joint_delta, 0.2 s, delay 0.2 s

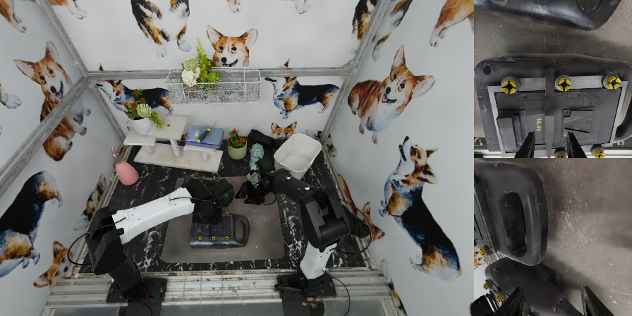R joints 19 101 65 -35 -37 32, 319 -82 80, 5 66 -75, -8 -75 -66, 52. L joints -55 99 83 -70 -6 -54, 205 43 124, 14 0 -99, -1 -100 0, 29. Camera -127 -58 880, 65 -1 -76, -2 -100 -1

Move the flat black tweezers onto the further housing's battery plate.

R500500500500500500501 L495488508482489485499
